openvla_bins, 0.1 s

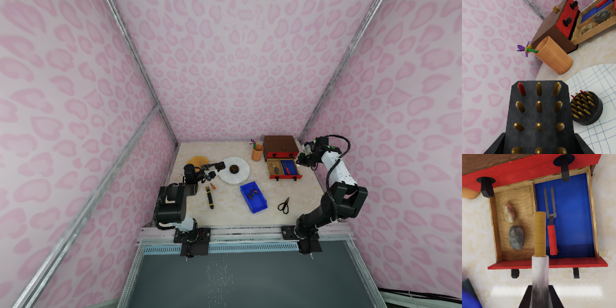R 435 55 856, -19 25 95, 96 26 12, 12. L -92 88 859, 81 -37 46, 33 93 16, 48. Camera 887, -1 -64 -77

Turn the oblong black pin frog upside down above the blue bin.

131 129 137 132 132 121 0 128 128 128 128 128 128 98
